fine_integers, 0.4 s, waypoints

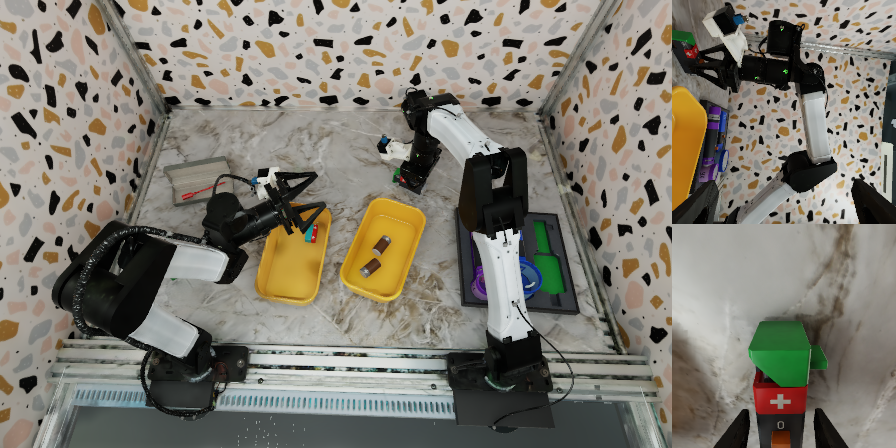R 463 -170 38, 2 -1 -100, 86 -51 2, 44. L 303 69 208, 51 -86 6, 9 13 99, 89. Camera -136 0 842, 50 3 -87, 3 -100 -2
46289,-17048,3787,27208,15442,200,4403,30291,6856,20758,14286,5022,3095,8926

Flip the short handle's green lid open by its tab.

46224,-17240,2954,27246,15453,117,4508,30313,6846,20758,14305,5030,3107,9010
